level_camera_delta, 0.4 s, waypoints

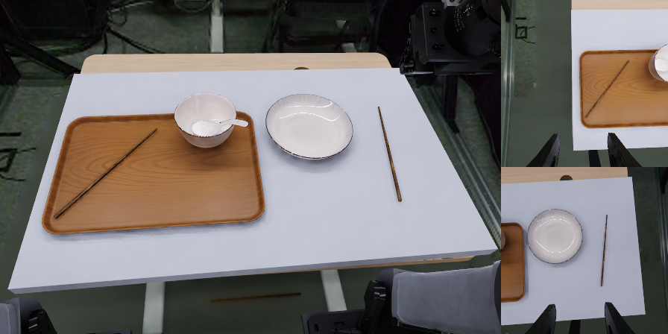R 243 282 381, -2 88 47, 100 0 5, 47. L -312 280 337, -2 89 45, 100 -2 8, 47. Camera 550, 4 80 59, 100 -5 0

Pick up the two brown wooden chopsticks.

R546644462525509500493 L545638515506555501493
